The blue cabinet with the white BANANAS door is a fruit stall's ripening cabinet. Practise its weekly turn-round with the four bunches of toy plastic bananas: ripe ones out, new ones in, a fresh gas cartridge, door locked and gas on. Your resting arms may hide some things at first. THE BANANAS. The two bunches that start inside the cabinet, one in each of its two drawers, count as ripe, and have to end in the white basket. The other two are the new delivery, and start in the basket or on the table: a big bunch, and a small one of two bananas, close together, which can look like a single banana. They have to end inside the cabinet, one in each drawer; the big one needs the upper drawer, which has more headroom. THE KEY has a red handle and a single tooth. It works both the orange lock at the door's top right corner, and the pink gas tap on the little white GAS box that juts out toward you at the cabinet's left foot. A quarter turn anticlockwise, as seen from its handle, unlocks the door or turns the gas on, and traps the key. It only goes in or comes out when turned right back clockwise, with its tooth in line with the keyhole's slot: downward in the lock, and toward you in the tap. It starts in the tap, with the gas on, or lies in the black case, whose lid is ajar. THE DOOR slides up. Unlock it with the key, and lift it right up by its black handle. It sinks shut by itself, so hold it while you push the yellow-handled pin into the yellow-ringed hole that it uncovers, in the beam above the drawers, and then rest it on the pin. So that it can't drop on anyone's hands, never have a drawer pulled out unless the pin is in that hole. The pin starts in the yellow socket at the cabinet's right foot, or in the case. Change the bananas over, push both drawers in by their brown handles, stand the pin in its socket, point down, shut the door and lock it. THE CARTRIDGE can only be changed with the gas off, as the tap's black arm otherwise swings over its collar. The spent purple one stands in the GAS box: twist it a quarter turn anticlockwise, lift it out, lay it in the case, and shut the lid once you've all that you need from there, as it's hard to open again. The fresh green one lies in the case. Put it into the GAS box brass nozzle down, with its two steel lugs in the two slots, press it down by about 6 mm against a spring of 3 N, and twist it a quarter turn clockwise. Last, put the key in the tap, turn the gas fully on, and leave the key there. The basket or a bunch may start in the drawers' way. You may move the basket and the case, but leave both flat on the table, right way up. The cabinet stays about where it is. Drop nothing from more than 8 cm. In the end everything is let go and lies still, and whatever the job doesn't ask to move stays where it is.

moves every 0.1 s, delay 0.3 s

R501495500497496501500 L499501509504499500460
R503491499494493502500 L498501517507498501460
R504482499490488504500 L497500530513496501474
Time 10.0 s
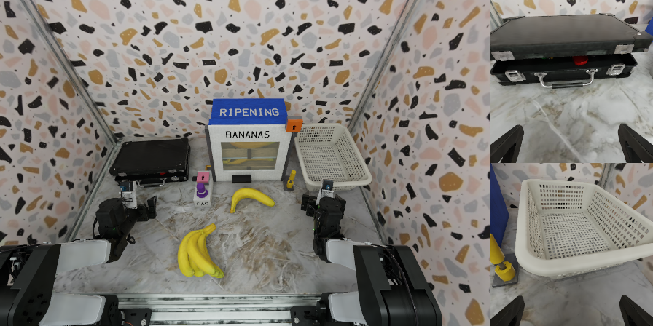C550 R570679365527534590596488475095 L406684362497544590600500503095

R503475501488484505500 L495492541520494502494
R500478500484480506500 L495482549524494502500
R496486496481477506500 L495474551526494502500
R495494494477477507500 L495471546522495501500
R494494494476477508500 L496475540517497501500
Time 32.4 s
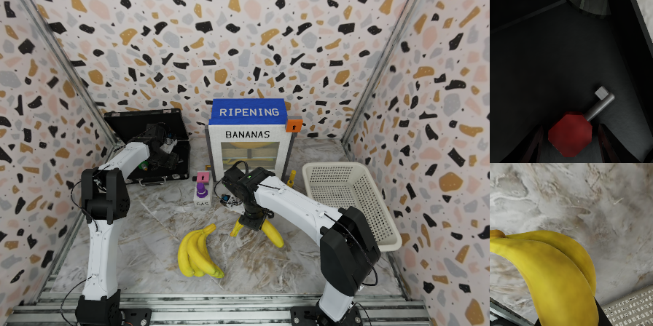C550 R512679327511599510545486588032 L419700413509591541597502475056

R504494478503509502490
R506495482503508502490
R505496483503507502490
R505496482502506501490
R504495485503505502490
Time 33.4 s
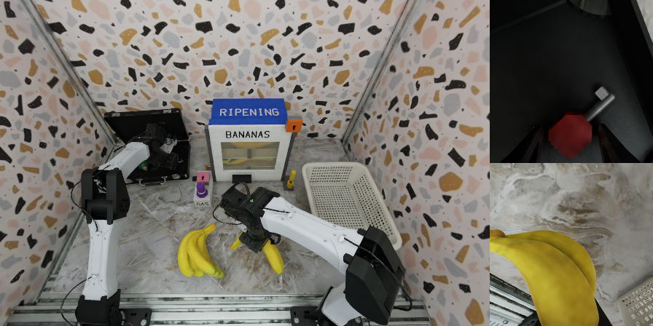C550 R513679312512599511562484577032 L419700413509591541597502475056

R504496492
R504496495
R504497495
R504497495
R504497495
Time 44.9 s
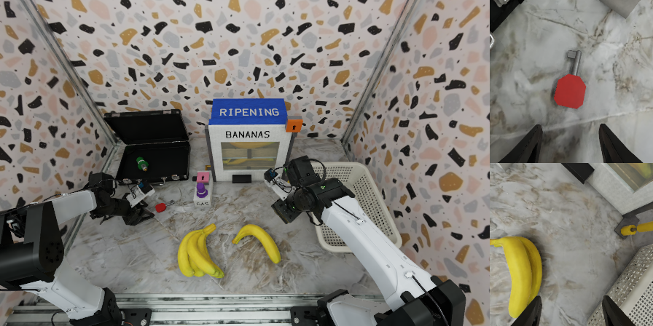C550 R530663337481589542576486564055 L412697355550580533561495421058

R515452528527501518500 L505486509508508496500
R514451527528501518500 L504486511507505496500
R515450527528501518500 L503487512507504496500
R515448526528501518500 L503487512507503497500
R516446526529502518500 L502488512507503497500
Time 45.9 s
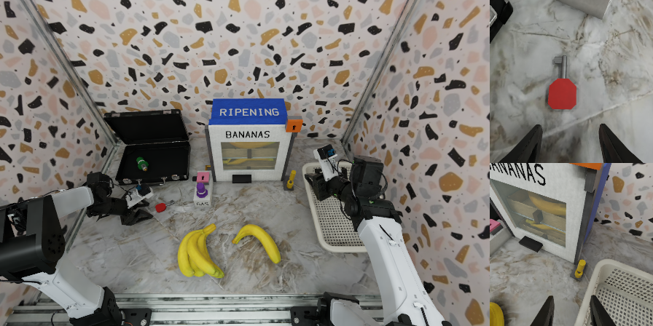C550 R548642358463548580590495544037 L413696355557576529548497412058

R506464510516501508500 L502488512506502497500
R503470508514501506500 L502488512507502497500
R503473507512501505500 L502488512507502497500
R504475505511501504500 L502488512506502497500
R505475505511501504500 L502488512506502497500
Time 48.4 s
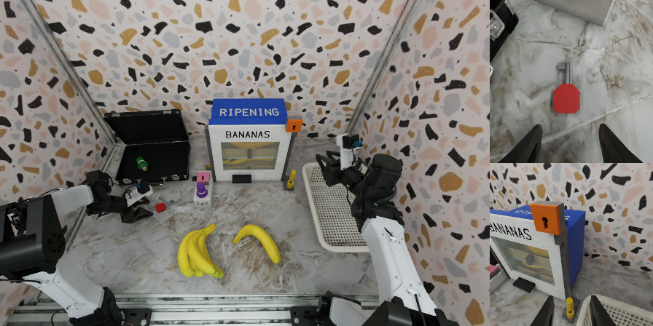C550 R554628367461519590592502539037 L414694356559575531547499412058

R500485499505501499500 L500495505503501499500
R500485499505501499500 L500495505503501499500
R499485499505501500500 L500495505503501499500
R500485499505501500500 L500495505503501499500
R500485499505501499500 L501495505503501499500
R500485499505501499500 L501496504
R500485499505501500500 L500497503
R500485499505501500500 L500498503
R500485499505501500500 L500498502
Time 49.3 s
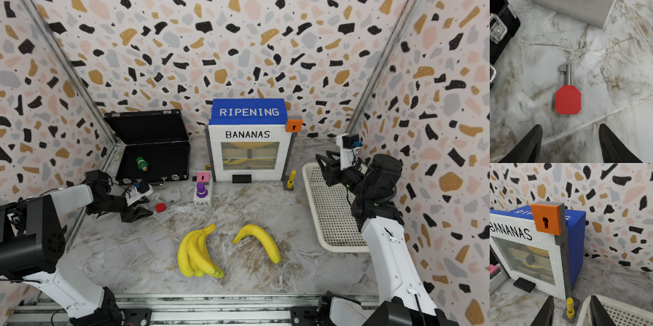C550 R554628367461519590592502540037 L414693357560574531546500411058

R499484499505501499500 L500498502
R500485499505501499500 L500498502
R500485499505501500500 L500498503
R499485499505501500500 L500498502
R500485499505501499500 L500498502
R500485499505501499500 L500498502
R500485499505501500500 L500498502
R500484499505501500500 L500499502
R499485499505501500500 L505505505501501500495
R500485499505501499500 L509511508501501500495
R500484499505501499500 L508511508
R500485499505501499500 L510512507
R500485499505501500500 L510511506
R500485499505501500500 L511512505
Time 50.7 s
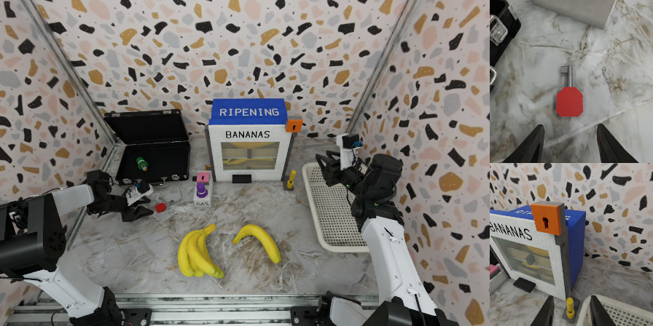C550 R554628367461519590592502540037 L414695358561573531546500411053

R499485499505501500500 L509512502
R499484499505501499500 L508513500
R500485499505501499500 L507513499
R500484499505501499500 L508514499
R500484499505501500500 L509514499
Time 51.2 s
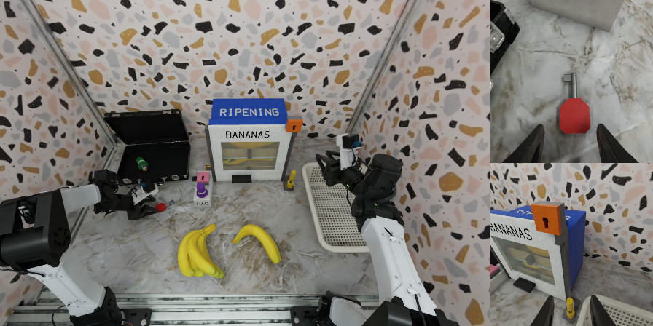C550 R554628367461519590592502540037 L417697361561572532545502411053

R499484499505501500500 L509513499
R500485499505501500500 L506511498
R500485499505501499500 L504509497
R500485499505501499500 L503508496
R500485499505501499500 L503508495
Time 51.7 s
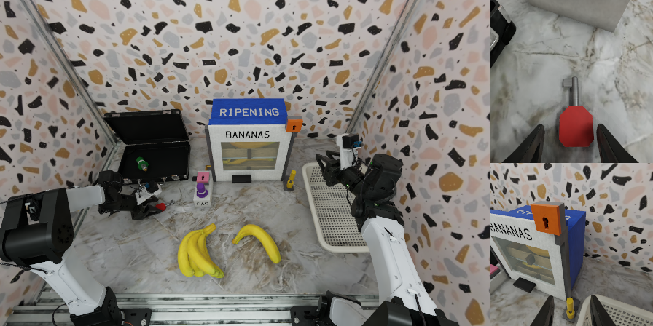C550 R554628367461519590592502540037 L419700362561572532545502411053

R500484499505501500500 L503508495
R499485499505501500500 L503508495
R500485499505501499500 L503507495
R500485499505501499500 L503507495
R500485499505501499500 L503508495
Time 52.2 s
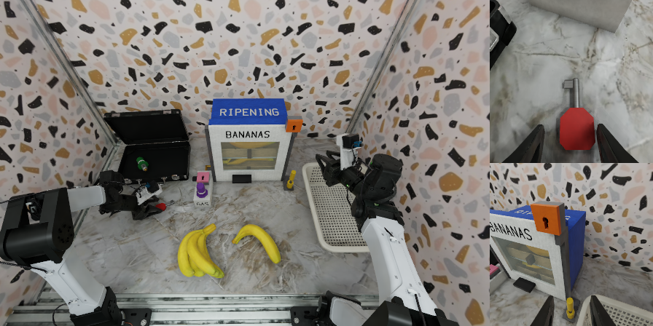C550 R554628367461519590592502540037 L420700363561572533545502411053

R500485499505501499500 L503508495
R500485499505501499500 L503508495
R500485499505501499500 L503508495
R500486499505501500500 L503508495
R500488499504501500500 L502507495
R500492500 L500504497
R501496501 L499502499
R501498501 L499502499
R501498501 L499502499
R500498501 L499502499
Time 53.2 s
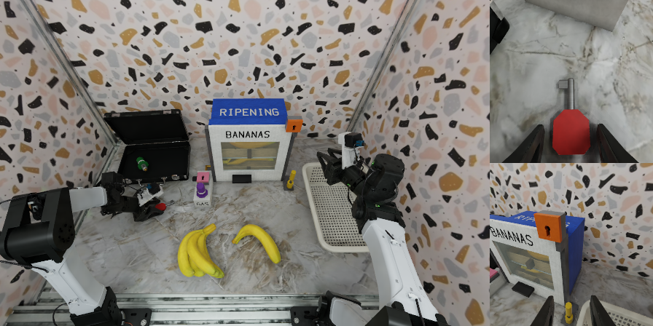C550 R554625367461516591592500539037 L421701361562572532545501411053

R500498501 L499502499
L499502499
L498502499
L499502499
L499502498
L499502498
L498502498499500501460
L498502498499500501460
L499502498499500501466
L499502498499500501468
L499502497498500501468
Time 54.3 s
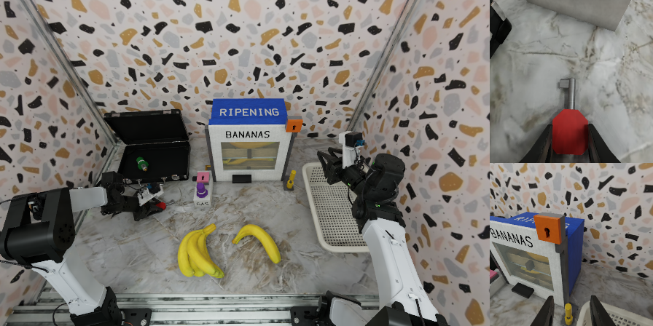C550 R554624367462515591592500539037 L420701362561572533545502411034

L499502497498500500468
L499491497
L499480497
L499468498
L499457500
L499445504
L499440504504501500490
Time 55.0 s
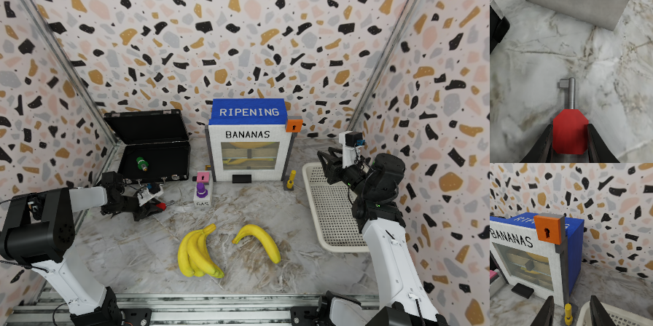C550 R554624367462515591592500539037 L420701361561573531545499411034

L500445502
L501452499
L502466497
L502476497
L502482498
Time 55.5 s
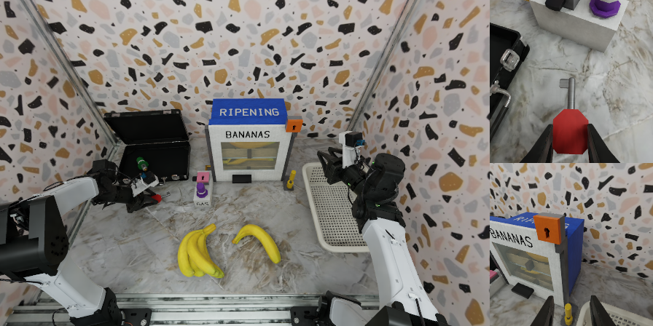C550 R554624367462515591592500539037 L420686362560573532546501411034

L501483501503500500490
L500482503504500500490
L500482504504500500490
L500482504505501500490
L500482504505501500490
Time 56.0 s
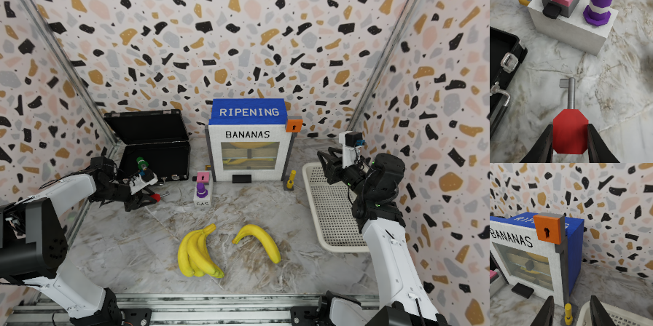C550 R554624367462515591592500539037 L420683360561574529546497411034

L500482505505501500490
L500481505505501500490
L500481505505501500490
L500482505506501500490
L500482505506501500490
L500483505506501500490
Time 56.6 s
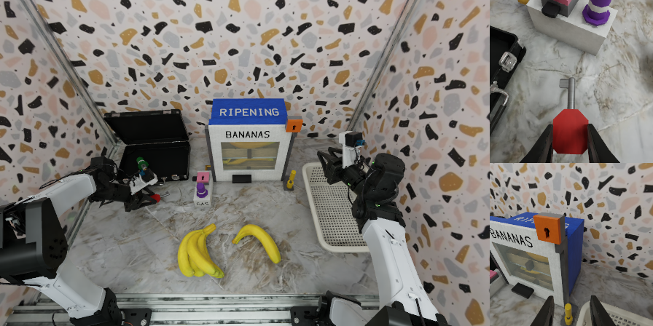C550 R554624367462515591592500539037 L420683360561574528546497411034

L500483505505501500490
L513476504504497500490
L526469504503493500490
L527468504503492499490
L526468504503490499490
L522472506501488498490
L524474505500487499490
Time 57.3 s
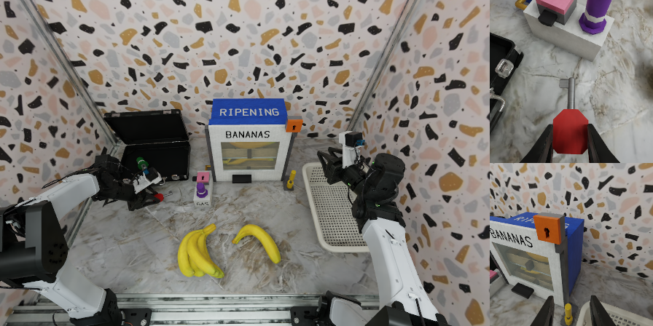C550 R554624367462515591592500539037 L425680360560575528547496412034

L528472505501487498490
L531469506502485498490
L533466507502484497490
L535464508502483496490
L523469509502485496490
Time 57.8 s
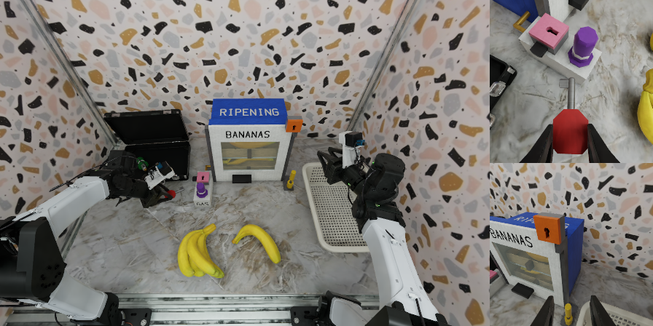C550 R554624367462515591592500539037 L437674359556576532556493417034

L522466511503484495490
L525461513505483493490
L533455514507483492490
L527456514509487492490
L526454516509485490490
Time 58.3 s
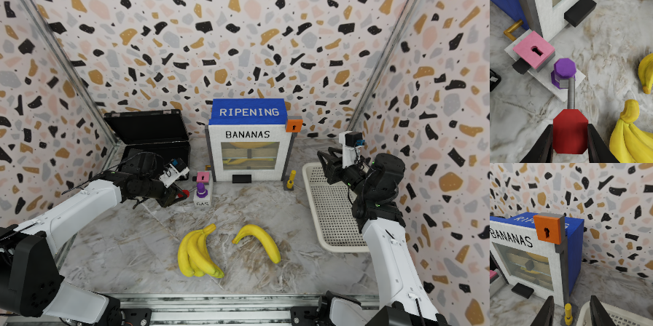C550 R554624367462515591592500539037 L450671356552578534568487428034

L528453517508483489490
L534450516508482487490
L541446515509483485490
L539447515508482483490
L534450516508482483490
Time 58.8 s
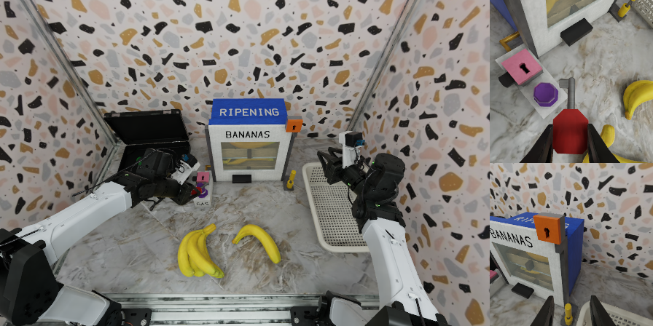C550 R554624367462515591592500539037 L463665356551576540577481439034

L535451516506482482490
L537452516505482480490
L533456517505484481490
L534457516505485480490
L535456516504484478490
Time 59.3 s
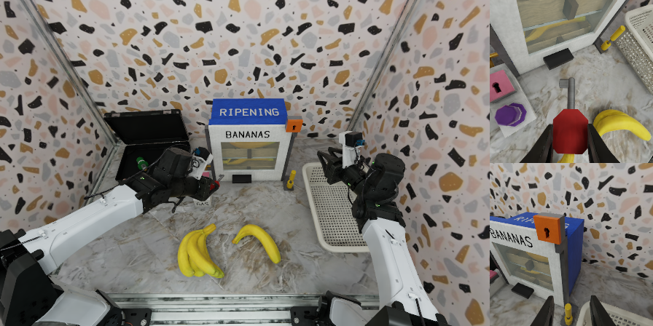C550 R554624367462515591592500539037 L479655355553569549583470452034

L530458515505487480490
L533455514505487478490
L534453514504486476490
L529456514505488479490
L532454513504489477490
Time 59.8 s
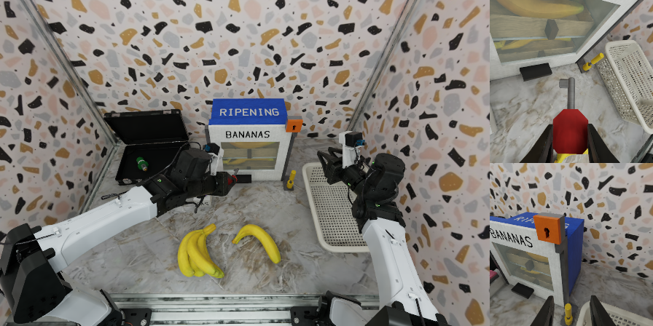C550 R554624367462515591592500539037 L493649355557561555582455465034

L533452513503488475490
L526456513504490478490
L529455511503491476490
L530453511501490474490
L537449511500490471490
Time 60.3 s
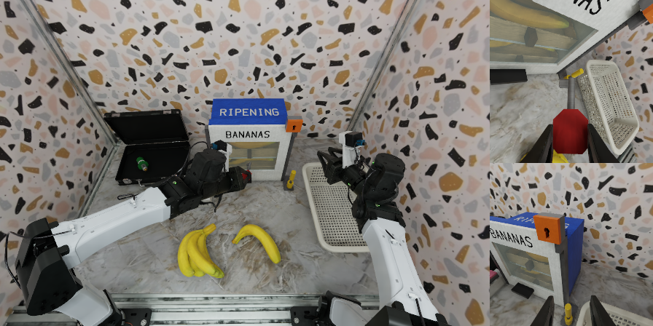C550 R554624367462515591592500539036 L506643356561552560575438477034

L540448509499491469490
L537449508498491468490
L535449509497492467490
L534449509497492467490
L534448509497493466490
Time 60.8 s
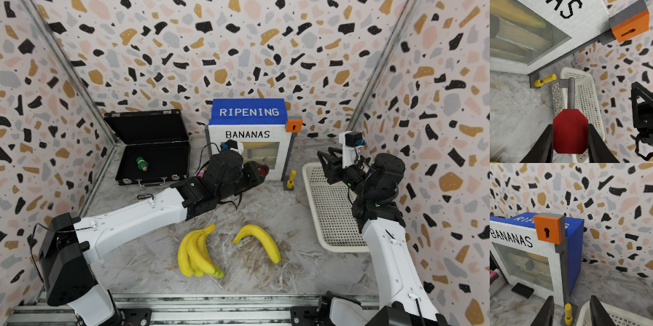C550 R554624367462515591592500539036 L521636356567541562559420488034

L533447507497493466490
L531448506497493467490
L521453506499494474490
L516455510500495476490
L512458514500495478490
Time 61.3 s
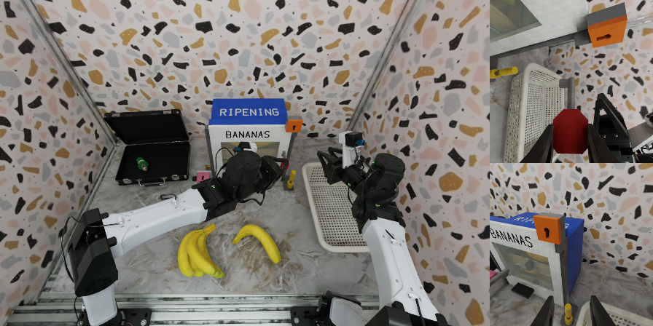C550 R554624367462515591592500539036 L536629356573526564533406501033

L512459516501495480490
L507464516502496484490
L502468516503497488490
L498470515504498490490
L497470515505498492490
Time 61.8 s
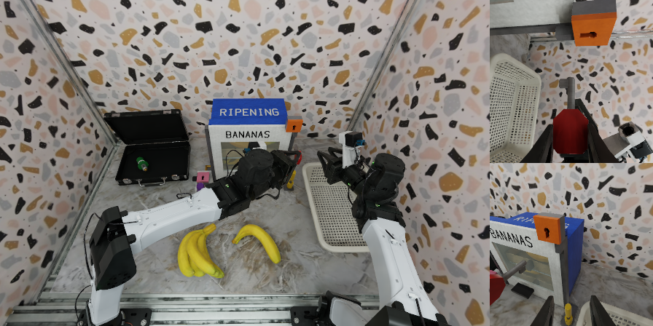C550 R554624367462515591592500539036 L545623358574516566514401509033

L497472515505499493490
L496473517505499493490
L496475516505499494490
L497477512504499495490
L498478508504500495490
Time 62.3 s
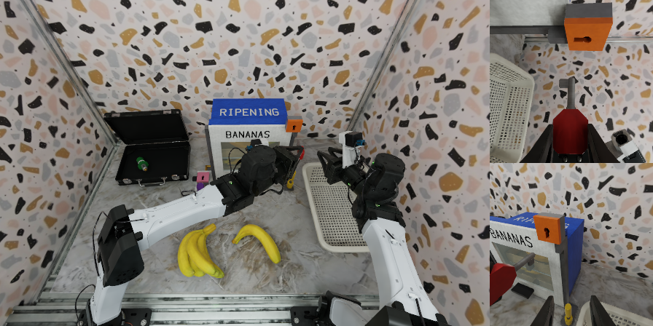C550 R554624367462515591592500539036 L546620361574513566509401510033

L498478505504500495490
L497479505504500495490
L497479505504499495490
L497479505504499495490
L497479505504499496490
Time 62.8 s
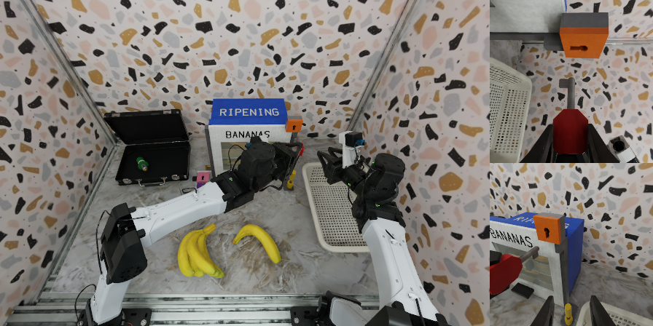C550 R554624367462515591592500539036 L546620364573512567508401510033

L497479505504499496490
L496479505504499496490
L497479505505499495490
L497479505505499495490
L497479505505499495490
L497479505505499495490
L500500500500500500490
hold
hold
hold
L499500501
L500500500
L501500499
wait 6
L500498501
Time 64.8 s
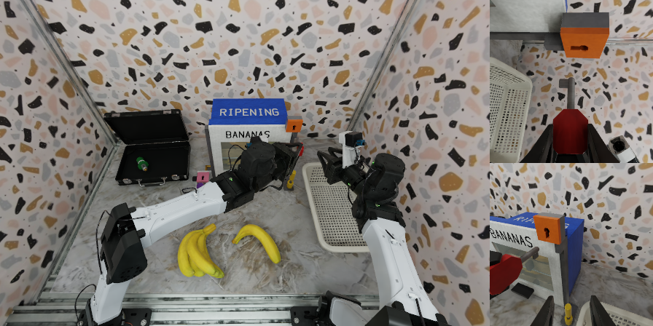C550 R554624367462515591592500539036 L546620364573513567508401510033

L500498501
L500497500
L500498499
L500498500
L500498500
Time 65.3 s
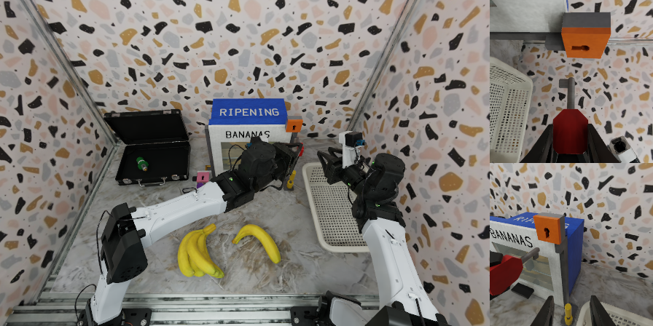C550 R554624367462515591592500539036 L546620364573513567508401510033

L500498500
L500498500
L498496506502499497490
L497494511504498495490
L498494510504498495490
L497493513504497494490
L496492512504497495490
L496491511505497494490
L496490511505497494490
L497489511504498495490
L497492512503498496490
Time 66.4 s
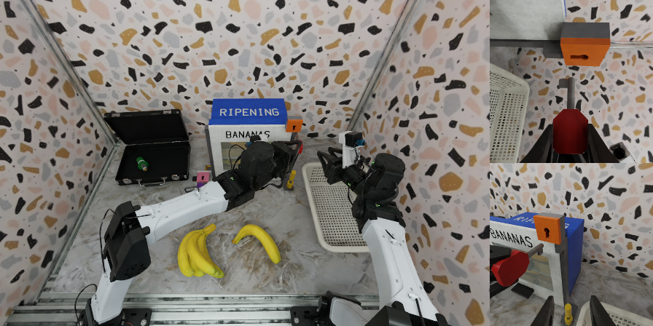C550 R554624367462515591592500539036 L546620367573509568505400508033

L497492510503498497490
L497493507502499498490
L498492503502499498490
L499492502502500498490
L499494502
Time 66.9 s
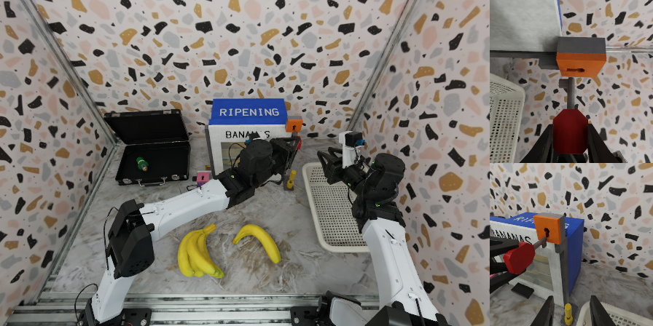C550 R554624367462515591592500539036 L546619370572506570502400507033

L499495502
L498495502
L498496502
L498496502
L499496501
L499496501
L499496501
L499496501
L499496501
L499497501
L499498501
hold
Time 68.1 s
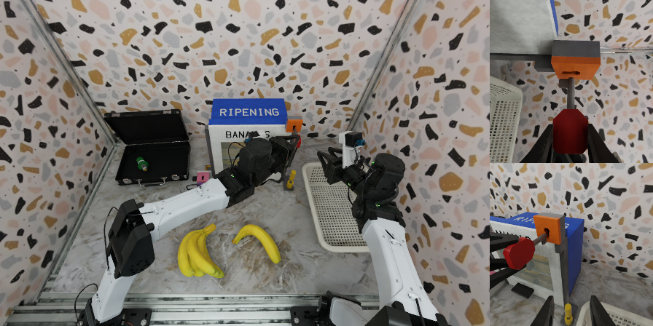C550 R554624367462515591592500539036 L546618371571505570501400506033

hold
hold
hold
hold
L500501501
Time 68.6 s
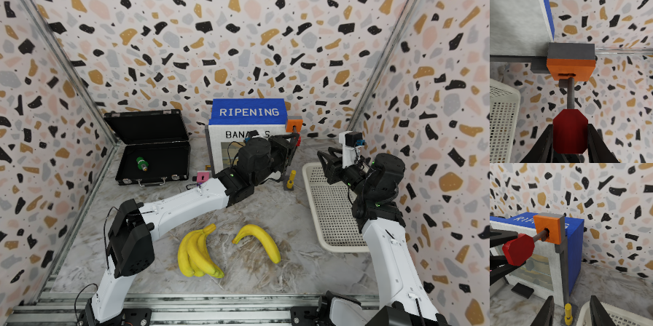C550 R554624367462515591592500539036 L545617372571503570500400505033

L500501502
L500500504
L501500504
L501500505
L501501504
L501502504
L500501505
L500501503
hold
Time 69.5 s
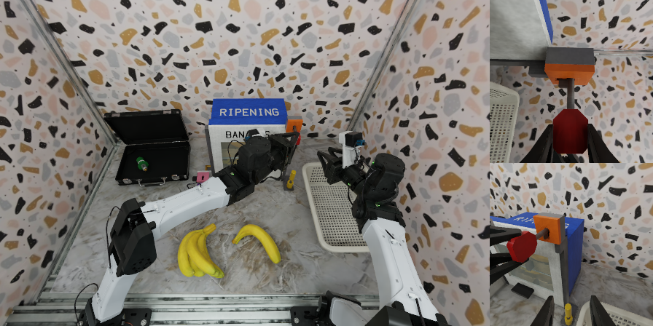C550 R554624367462515591592500539036 L545617373571503570499400504033

hold
hold
L500501503
L500500506
L500501506
L500501507
